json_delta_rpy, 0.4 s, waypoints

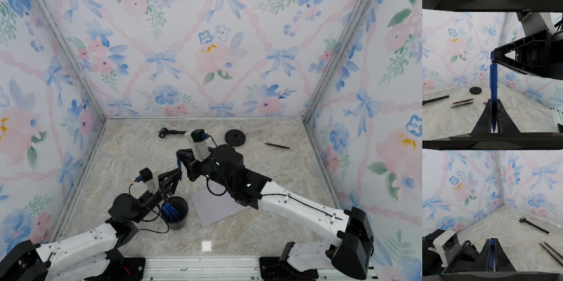R 263 67 343, 56 81 -16, 78 -58 -21, 8. L 240 82 266, 69 -69 22, -73 -66 20, 9. Camera -126 -18 888, 63 -1 -78, -1 -100 1

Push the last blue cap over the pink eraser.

{"right": {"position": {"x": 0.8, "y": 0.9, "z": 2.1}, "rotation": {"roll": -0.1, "pitch": 0.4, "yaw": 0.5}, "grip": 0.39}, "left": {"position": {"x": 0.0, "y": 1.0, "z": 2.3}, "rotation": {"roll": -0.1, "pitch": 0.0, "yaw": 0.3}, "grip": 0.00}}
